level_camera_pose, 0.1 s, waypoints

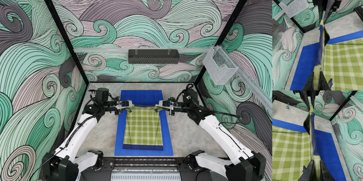R 139 604 400, -85 39 34, 13 -48 87, 11. L -38 601 401, 87 38 31, 10 48 -87, 11. Camera 899, 0 76 65, 100 0 0
R535651350415539534513452587011 L490650350587538531510548413011

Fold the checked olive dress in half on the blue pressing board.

R534657340414535538515447584000 L490657340587536534512552415001
